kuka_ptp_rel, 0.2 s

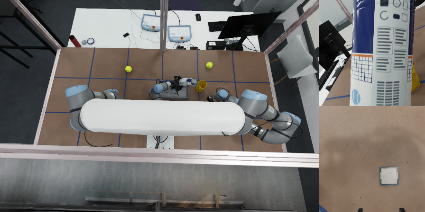R joints 36 -107 116 -58 113 115, 310 -497 68, 1 1 -100, -78 -62 -1, 54. L joints -23 -148 -59 -169 -86 17, 498 -211 186, 43 -80 -42, -83 -16 -54, 72. Camera -176 5 1581, 29 1 -96, 2 -100 0

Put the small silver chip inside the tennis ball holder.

R: PTP_REL {A1 0.00, A2 -0.06, A3 0.04, A4 0.05, A5 -0.01, A6 -0.03}
R: GRIP(54.2)
L: PTP_REL {A1 0.00, A2 0.00, A3 -0.01, A4 0.06, A5 -0.03, A6 -0.09}
L: GRIP(32.2)
